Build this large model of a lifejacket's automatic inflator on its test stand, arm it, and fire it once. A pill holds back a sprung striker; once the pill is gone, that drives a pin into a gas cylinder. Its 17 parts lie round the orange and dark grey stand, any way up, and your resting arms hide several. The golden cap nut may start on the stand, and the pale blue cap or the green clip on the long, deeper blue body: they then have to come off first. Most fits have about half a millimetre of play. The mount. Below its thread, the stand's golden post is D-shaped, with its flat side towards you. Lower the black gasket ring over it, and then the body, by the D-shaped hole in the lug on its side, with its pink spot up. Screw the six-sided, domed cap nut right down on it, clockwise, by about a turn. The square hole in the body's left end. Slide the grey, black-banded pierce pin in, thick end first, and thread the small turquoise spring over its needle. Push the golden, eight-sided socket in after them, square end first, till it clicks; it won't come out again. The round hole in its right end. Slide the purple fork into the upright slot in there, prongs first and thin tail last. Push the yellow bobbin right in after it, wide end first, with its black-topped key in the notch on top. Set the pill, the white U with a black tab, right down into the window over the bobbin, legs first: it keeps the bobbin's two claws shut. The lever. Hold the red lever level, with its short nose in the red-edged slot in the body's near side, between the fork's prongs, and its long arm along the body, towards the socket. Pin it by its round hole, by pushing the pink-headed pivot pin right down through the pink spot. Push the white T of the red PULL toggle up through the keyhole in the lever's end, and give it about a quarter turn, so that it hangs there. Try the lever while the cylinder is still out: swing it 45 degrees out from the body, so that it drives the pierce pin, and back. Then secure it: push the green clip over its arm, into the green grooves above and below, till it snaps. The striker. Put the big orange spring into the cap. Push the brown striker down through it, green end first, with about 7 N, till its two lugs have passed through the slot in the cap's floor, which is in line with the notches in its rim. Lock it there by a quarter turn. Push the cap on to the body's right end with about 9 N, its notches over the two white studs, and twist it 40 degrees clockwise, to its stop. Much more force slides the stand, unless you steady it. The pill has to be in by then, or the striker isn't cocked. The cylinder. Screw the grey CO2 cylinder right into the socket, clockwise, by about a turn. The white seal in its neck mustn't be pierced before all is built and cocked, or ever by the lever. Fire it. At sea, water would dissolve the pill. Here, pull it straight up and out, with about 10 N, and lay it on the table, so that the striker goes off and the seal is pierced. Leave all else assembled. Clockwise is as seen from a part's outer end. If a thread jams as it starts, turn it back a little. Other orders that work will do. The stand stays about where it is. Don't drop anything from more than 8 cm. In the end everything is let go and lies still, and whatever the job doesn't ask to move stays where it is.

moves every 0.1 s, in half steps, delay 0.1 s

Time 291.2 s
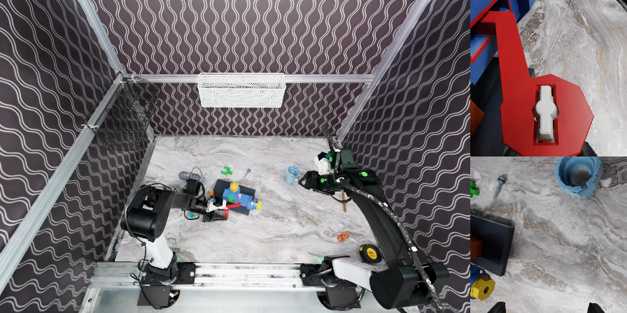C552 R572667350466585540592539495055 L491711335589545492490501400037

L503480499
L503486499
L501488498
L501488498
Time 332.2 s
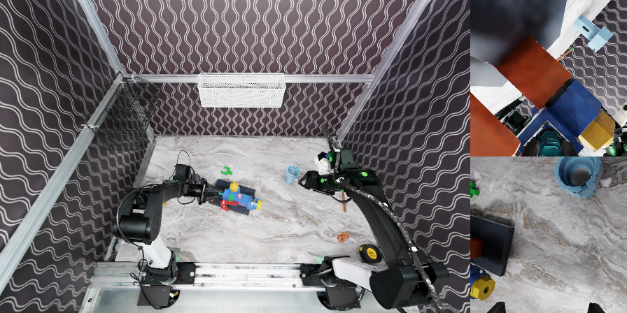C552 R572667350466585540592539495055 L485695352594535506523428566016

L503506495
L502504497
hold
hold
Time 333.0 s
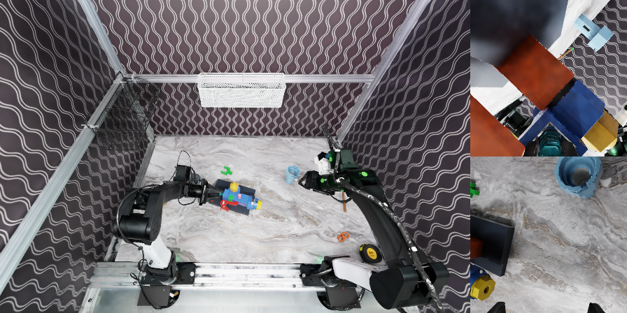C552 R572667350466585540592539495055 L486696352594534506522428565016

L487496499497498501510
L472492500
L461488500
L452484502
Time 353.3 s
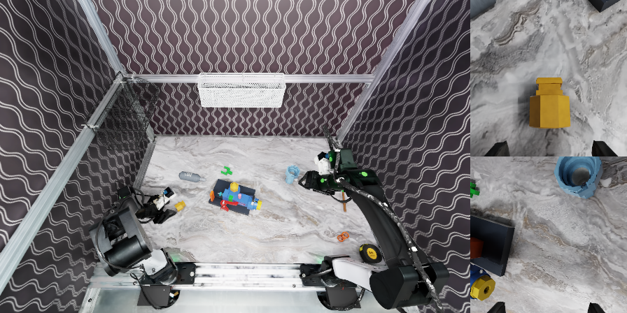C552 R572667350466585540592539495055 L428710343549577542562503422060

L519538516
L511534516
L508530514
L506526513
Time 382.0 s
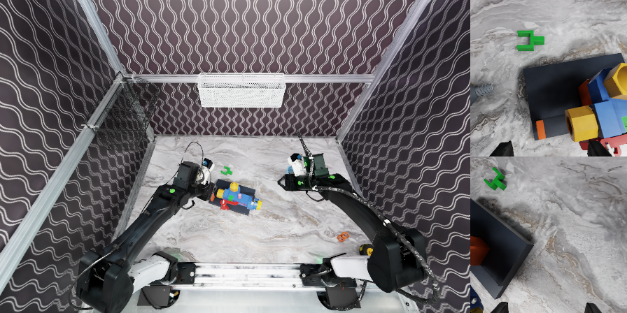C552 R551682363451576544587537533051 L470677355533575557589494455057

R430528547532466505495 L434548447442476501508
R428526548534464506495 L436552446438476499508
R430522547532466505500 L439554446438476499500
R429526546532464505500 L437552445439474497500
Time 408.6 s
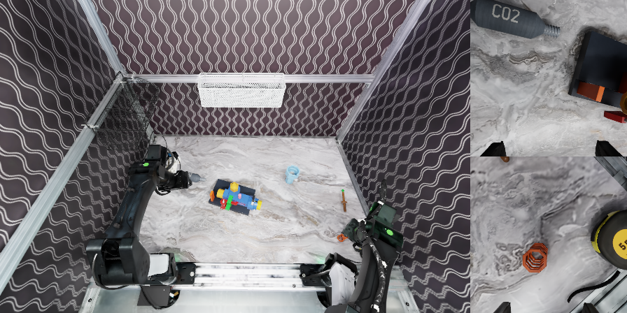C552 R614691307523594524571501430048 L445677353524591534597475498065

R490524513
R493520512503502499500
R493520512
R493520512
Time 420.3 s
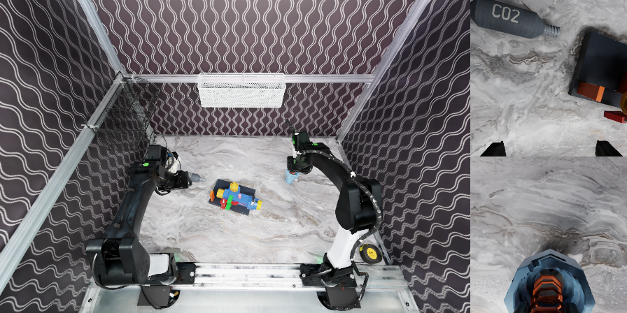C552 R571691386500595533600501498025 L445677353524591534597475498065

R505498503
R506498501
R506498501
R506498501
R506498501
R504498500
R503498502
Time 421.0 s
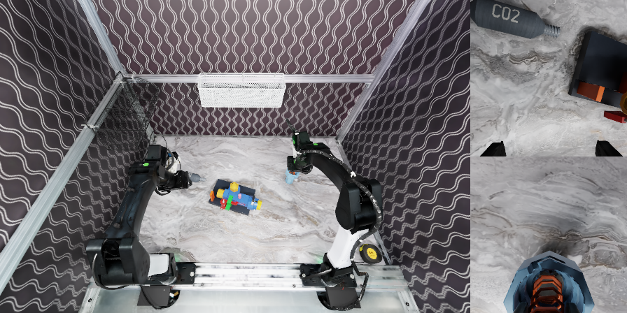C552 R571691386500594533600501498025 L445677353524591534597475498065

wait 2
R499504502
R499510502499500502490
R501512503
R499516502
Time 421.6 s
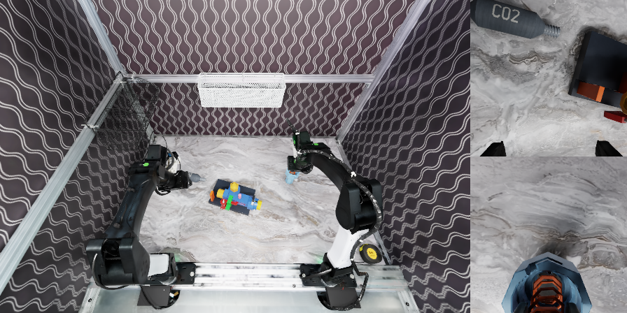C552 R572691387500594533600501498025 L445677353524591534597475498065

R499520502
R497522501
R497522501
R497520501
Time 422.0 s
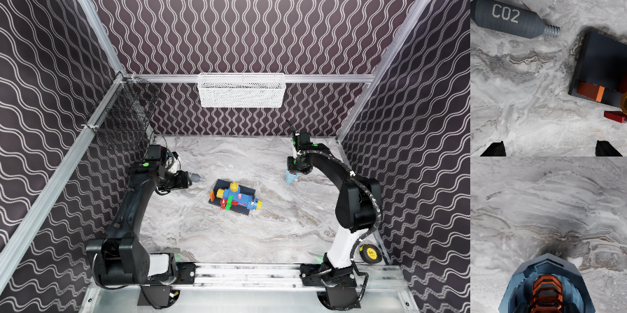C552 R571693386499595533600501498025 L445677353524591534597475498065

R496514500
R496510500
R496506500
R496504500
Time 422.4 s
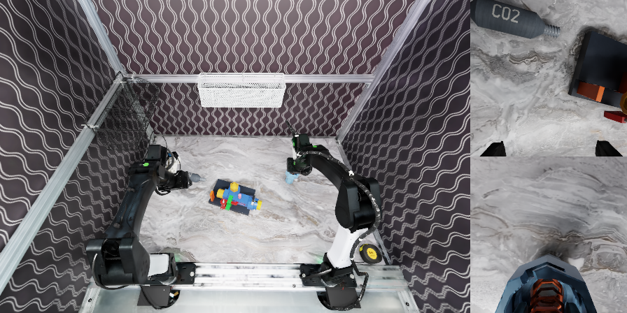C552 R571695386499595533600501498025 L445677353524591534597475498065

R496504500
R496504500
R496504500
R497504501
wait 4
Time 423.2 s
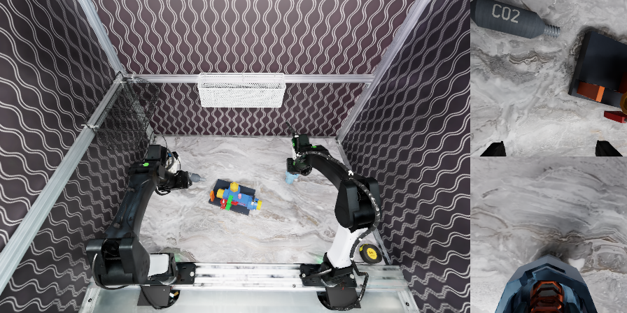C552 R571695386499595532600501498025 L445677353524591534597475498065

hold
R500500500500500500514
R500500500500500500506
R516470489504500500506
R532442477504502500500
R550438458511502502500
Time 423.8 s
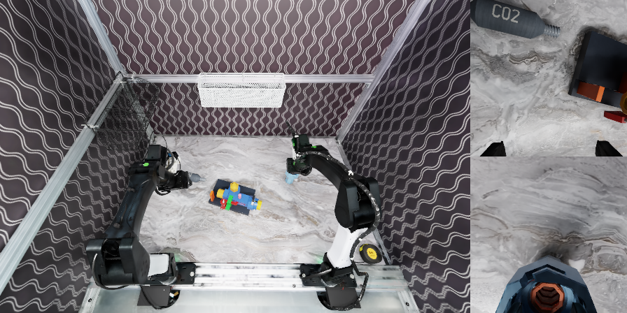C552 R572695386499595533600501498033 L445677353524591534597475498065

R567438442515502502500
R574452430518502501500
R549462457516498500500
R544470465518496501500
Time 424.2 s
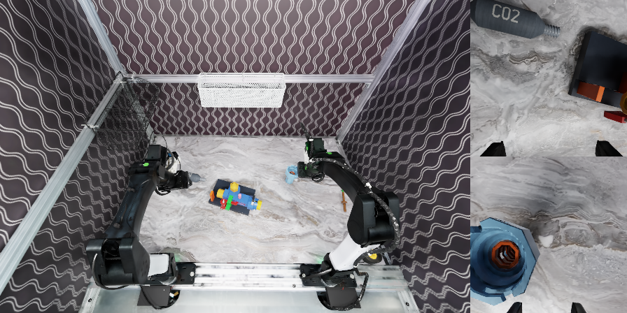C552 R582690377501593536600502493033 L445677353524591534597475498065

R547476467520496502500
R561482452522498502500
R547474467521498500500
R542474471525496501500
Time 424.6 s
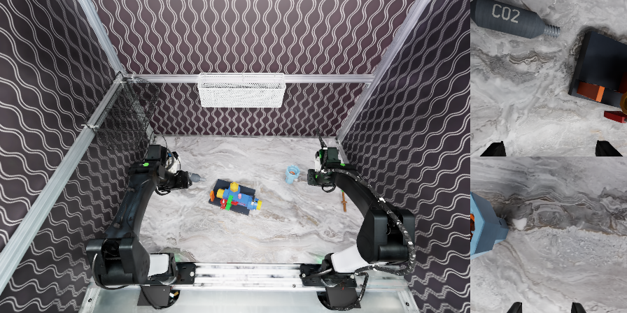C552 R593690367502591541599503490033 L445677353524591534597475498065

R544480472525494501500
R556492456524496503500
R545486471521496500500
R539486477523492500500
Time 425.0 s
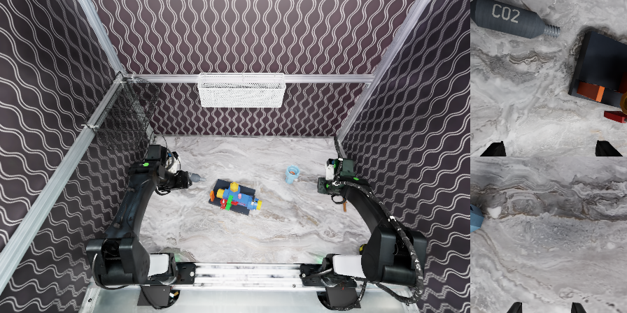C552 R601692360502588547599504488033 L445677353524591534597475498065

R540494475523490500500
R551504460523492500500
R540496472522494499500
R535494479523490497500
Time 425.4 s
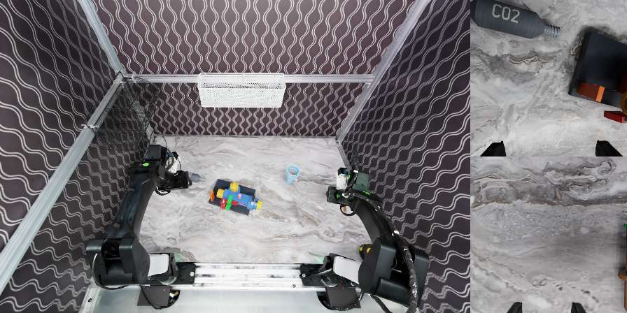C552 R609695353502585552599507485033 L445677353524591534597475498065

R537498480524490498500
R548510466524490498500
R535504476521490496500
R532504482524488495500
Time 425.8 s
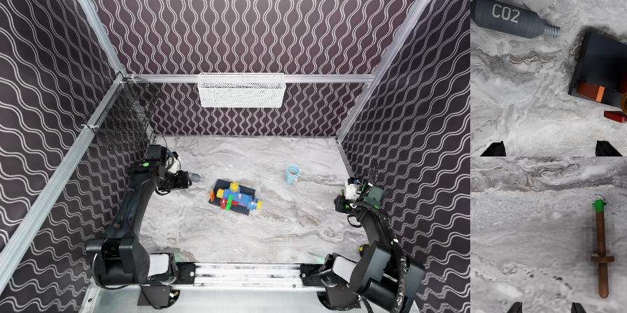C552 R619701344503582557598509482033 L445677353524591534597475498065

R532502484524486495500
R538508478524490495500
R533506483522488494500
R514500496519486495500
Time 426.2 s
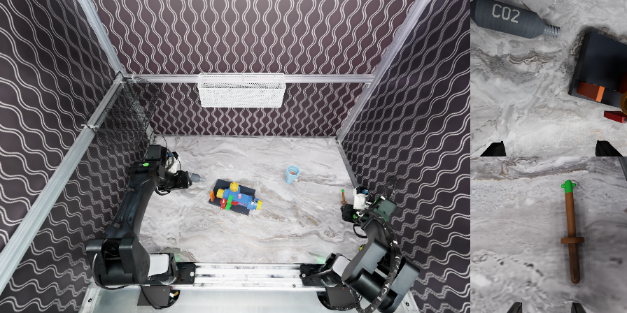C552 R625704339504578563598510482033 L445677353524591534597475498065

R510500499516486496500
R509500501514486496500
R511502497513490498500
R506502497511490497500
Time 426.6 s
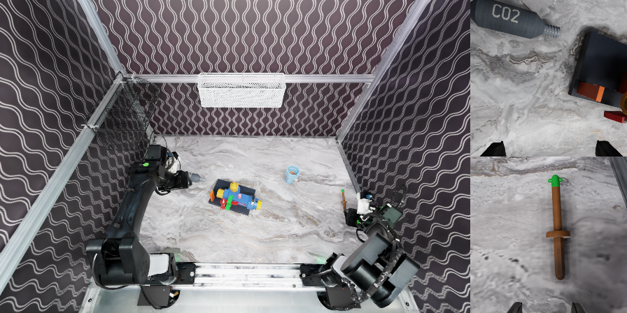C552 R628707337503575566598510484033 L445677353524591534597475498065

R504500498511490497500
R503500499510492499500
R504502498510492499500
R504502498510492499500
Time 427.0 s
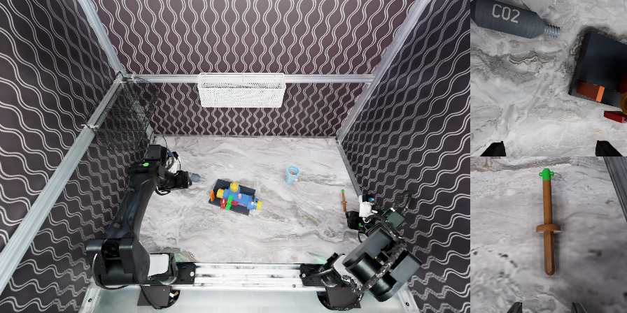C552 R630708336503574567598510485033 L445677353524591534597475498065

R501498498510492499500
R498494503507492500500
R494490506507492500500
R493492508507494500500
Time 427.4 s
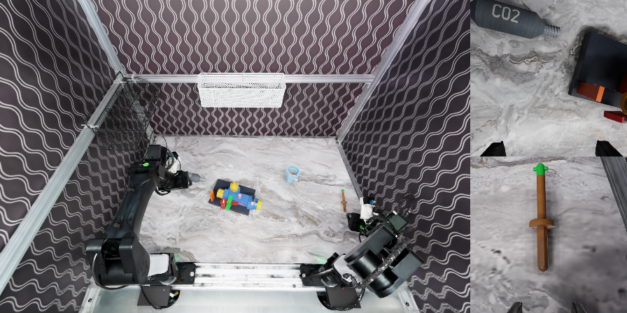C552 R631709335503573568599510486033 L445677353524591534597475498065

R494490506507494500500
R492492505506494501500
R494494503504494500500
R495494501
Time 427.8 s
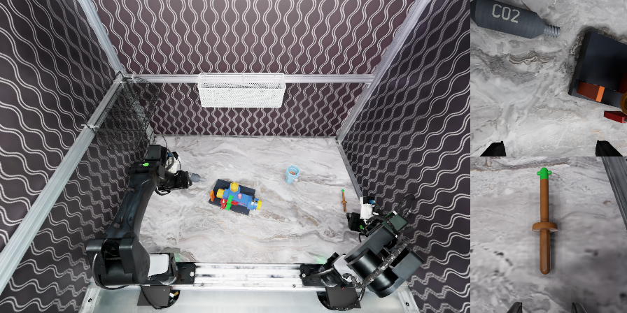C552 R630709335502571570599510488033 L445677353524591534597475498065

R497496501
hold
hold
hold
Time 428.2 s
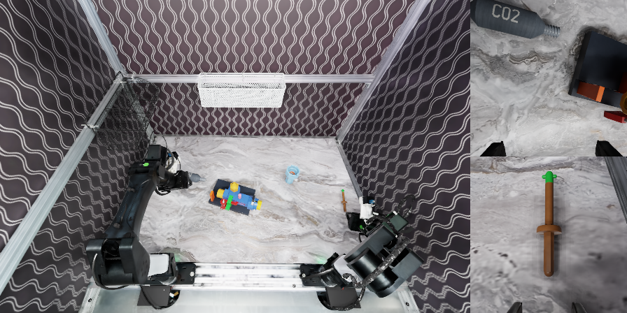C552 R630708336501571571599510489033 L445677353524591534597475498065

R498510511
R498520522497498498500
R500528532498498496500
R504534533496500495500
R511524525497504494500
R515520523498506492500
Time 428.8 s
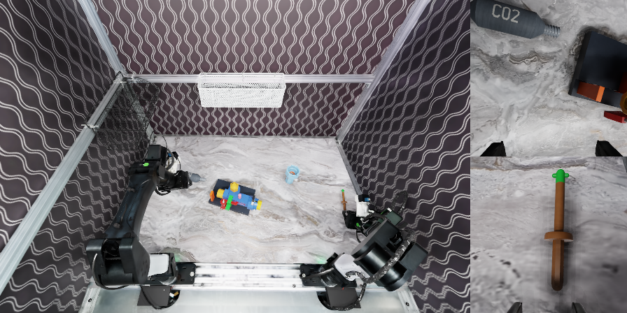C552 R629712340498572570599510493033 L445677353524591534597475498065

R514516520500506493500
R512520519498506496500
R511518513498506496500
R511516513498506496500
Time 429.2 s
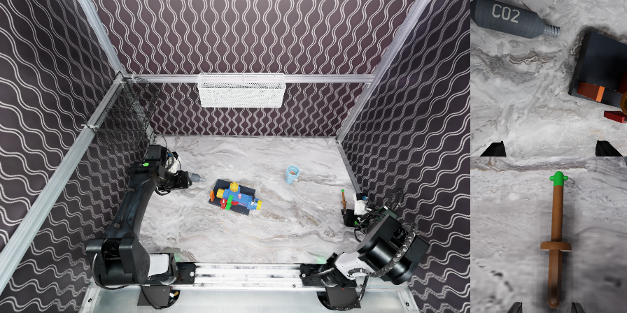C552 R629715342499572570599508493033 L445677353524591534597475498065

R511514516499506497500
R510516515499506497500
R509514512498506496500
R511508509498506496500
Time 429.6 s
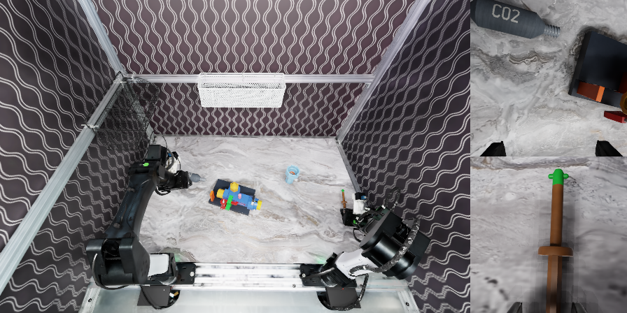C552 R630716344499571570599508493033 L445677353524591534597475498065

R510506506498506496500
R509506505497506498500
R509506505498506499500
R507506504
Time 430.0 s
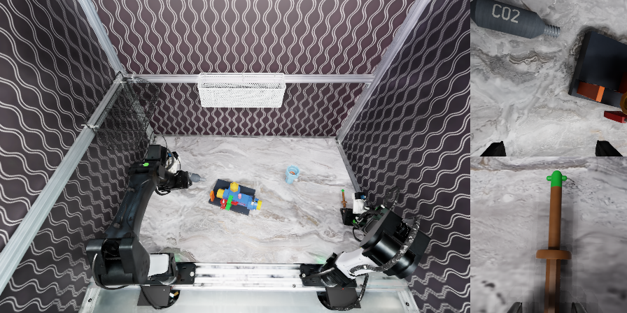C552 R630716344500572570599508492033 L445677353524591534597475498065

R507504504
R505500503
R503500502
hold
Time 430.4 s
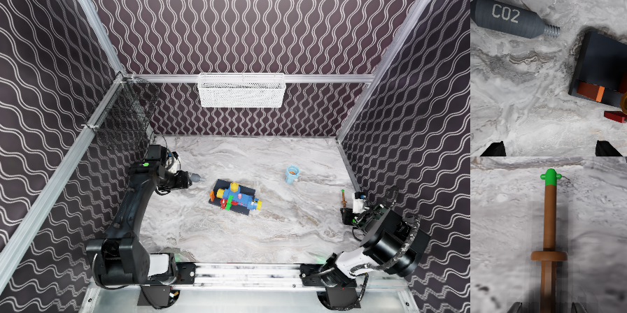C552 R630717344501572569599507491033 L445677353524591534597475498065

hold
hold
hold
R500500500500498500467
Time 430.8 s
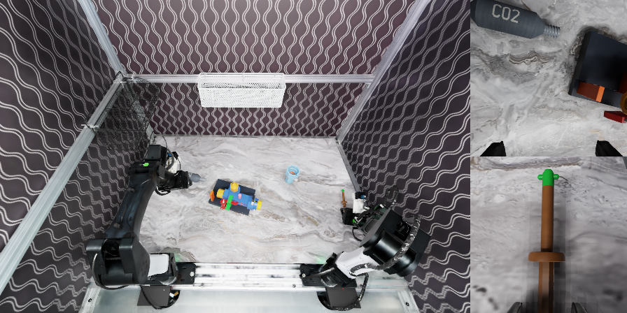C552 R631717345502572569599507490033 L445677353524591534597475498065

R500500500500498500467
R500500500500498500487
R500500500500498500491
R500500500500498500491
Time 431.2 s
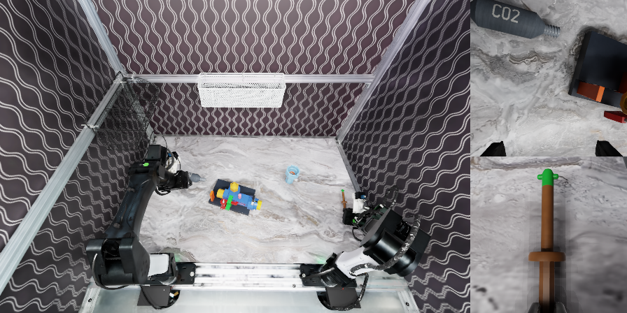C552 R631717345502572569599507490009 L445677353524591534597475498065

R500500500500498500491
R500478500
R497456501
R487430506495494492491
R480408511494488483491
R466410515485482475491
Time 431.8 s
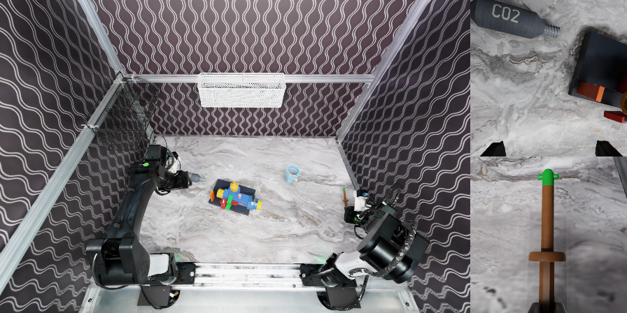C552 R630708347502572570600503494009 L445677353524591534597475498065

R459424511476480470491
R456438504468480467491
R459444499467482465491
R465444496467482462491
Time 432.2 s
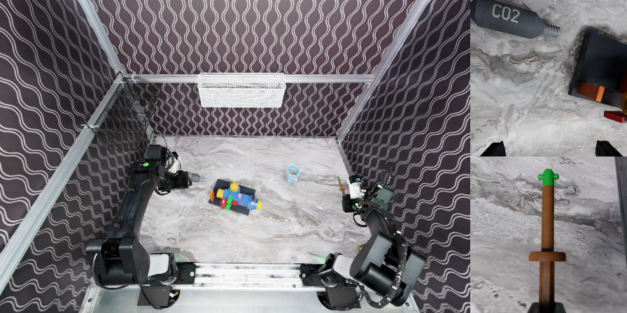C552 R621695353504577564599487509009 L445677353524591534597475498065

R468442495469482458491
R472442497470482457491
R473440498472482456491
R476442497472484456491
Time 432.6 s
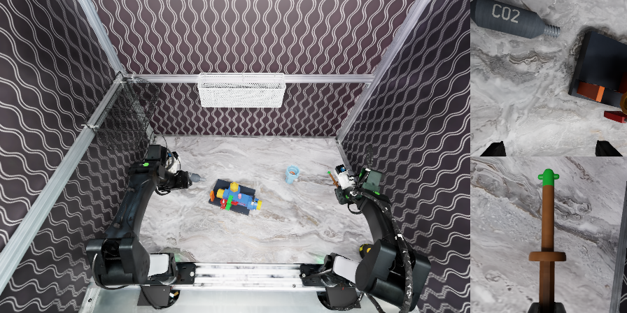C552 R613685357510583555592471527009 L445677353524591534597475498065

R478446498472484456491
R477454500470484457491
R479458500471482455491
R479458500471482455491
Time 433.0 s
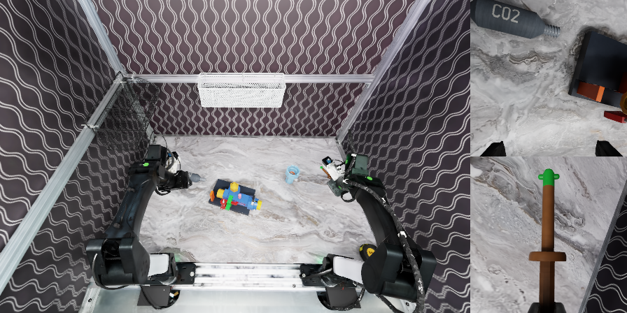C552 R605676361519586548580458543009 L445677353524591534597475498065

R482458499472482453491
R481458501472482453491
R482460499473482452491
R484462500473482452491
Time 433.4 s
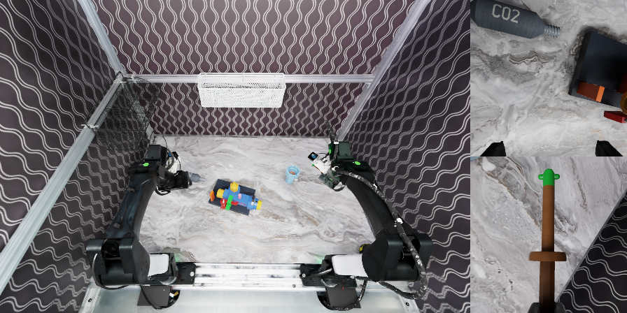C552 R597671366529586542563450559009 L445677353524591534597475498065

R485462498473480452491
R486464501474480450491
R486464501474480450491
R486468501474478450491
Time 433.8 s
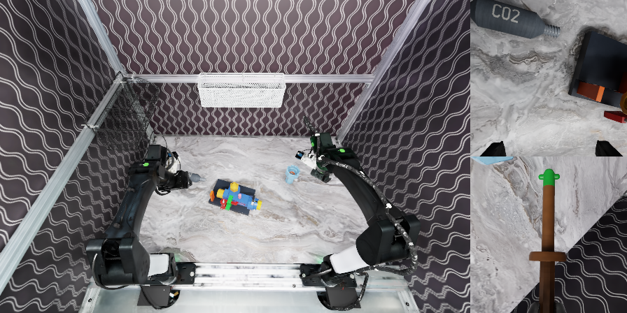C552 R589667370540584537543447572009 L445677353524591534597475498065

R488468500474478450491
R488470500473478447491
R487470502473478447491
R488472505473476447491
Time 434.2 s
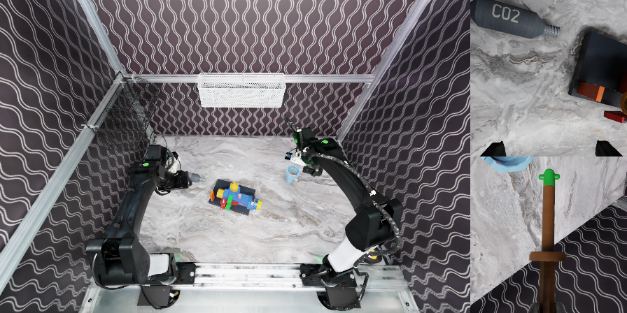C552 R582664374551579535522449583009 L445677353524591534597475498065

R489474503474476445491
R489474503474476445491
R488474505474474445491
R487476506474474445491
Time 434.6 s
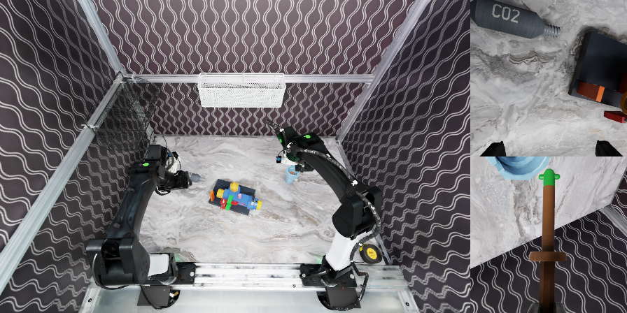C552 R576664377559573535503455589009 L445677353524591534597475498065

R489478507473474443491
R489482507474474445491
R492482505477476449491
R499480502481480454491
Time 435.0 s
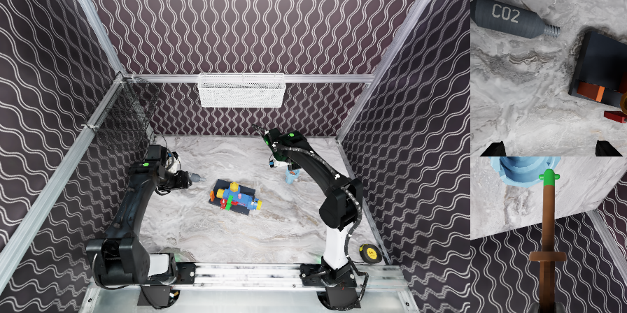C552 R568666380568564537480467592009 L445677353524591534597475498065

R508476498487486462491
R512480495490490469491
R514486496493494473491
R511492497492494474491
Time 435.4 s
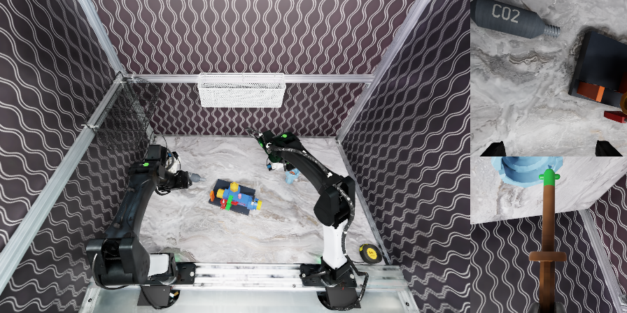C552 R567666381570560538473472592009 L445677353524591534597475498065

R508498498492494474491
R506498497492492474491
R508494495494494475491
R510492494494496478491
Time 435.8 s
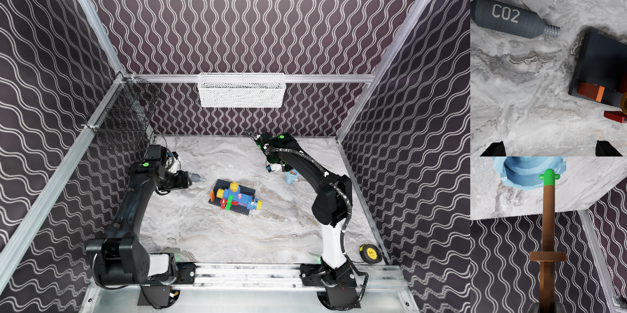C552 R566667382572558539470476592009 L445677353524591534597475498065

R513494494495496481491
R516492493495498481491
R516488493497498482491
R517488491495498481491
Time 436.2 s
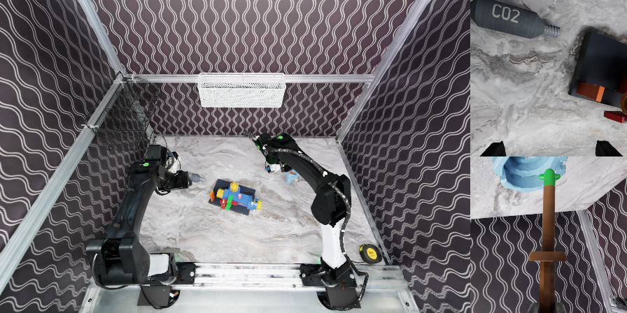C552 R566668382572558539469477592009 L445677353524591534597475498065

R517488491497498482491
R514490492496498484491
R510494492495498488491
R507494492498498492491
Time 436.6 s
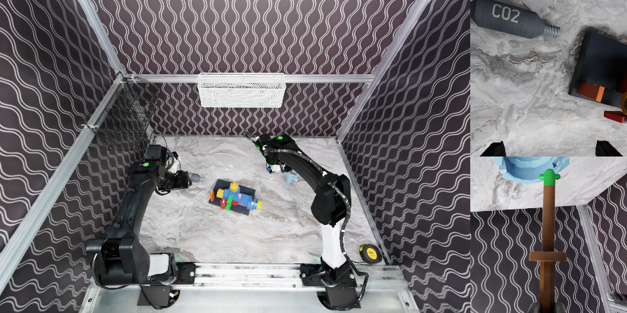C552 R567667382575553539467479592009 L445677353524591534597475498065

R503496495
R502496497
R501494498
R500494500
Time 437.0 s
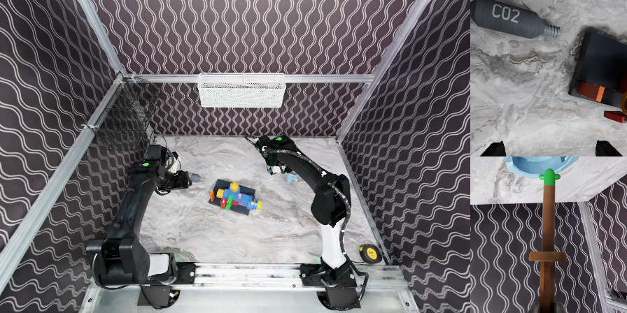C552 R567668381576552539465482592009 L445677353524591534597475498065

R500494500
R500494500
R500494500
R500496500
R500496500
R500496500
R500496500
R500496500
R500496500
R500496500
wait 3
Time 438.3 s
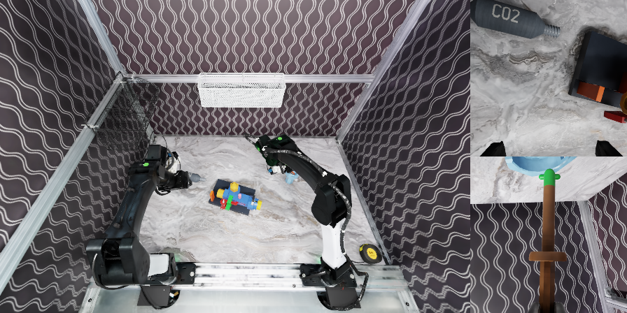C552 R567667381576552539465481592009 L445677353524591534597475498065

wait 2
R501506503497502501491
R502512504496502500491
R504516505493502500491
R503522506489502498491
R500528507488502497491
R501532510485502498491
R501542510483502497491
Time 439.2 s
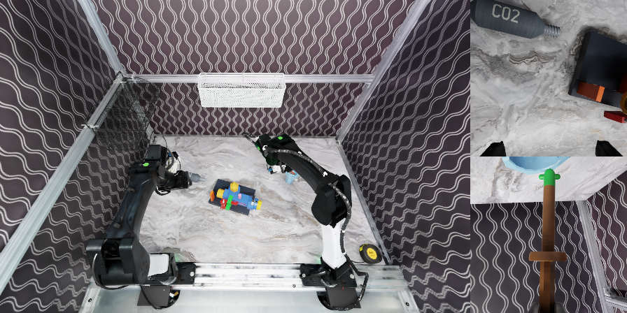C552 R567666382576552540465480592009 L445677353524591534597475498065

R502548508481502496491
R502548508481502496491
R502546508481500496491
R502546508481500496491
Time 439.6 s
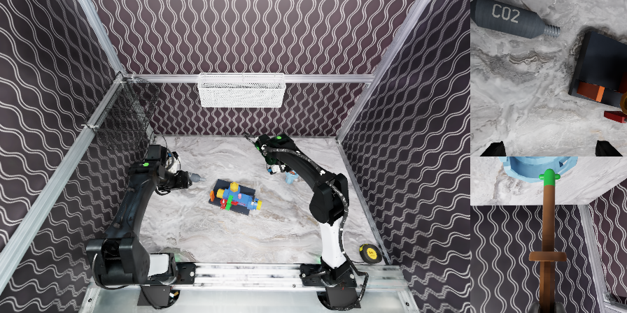C552 R567669383576553538465485592009 L445677353524591534597475498065

R502544508481502496491
R501546510481502496491
R501548510481502496491
R503548506481502496491
